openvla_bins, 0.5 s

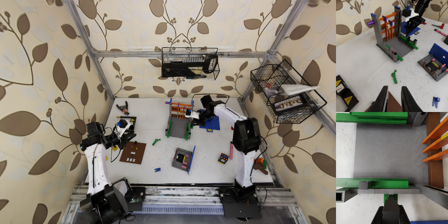R 177 79 968, -48 47 74, 18 -77 61, 15. L -187 117 740, 71 -17 68, 62 61 -50, 19. Camera 889, -1 -63 -78

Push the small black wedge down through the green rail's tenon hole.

128 135 137 128 128 128 0 128 128 128 128 128 128 56
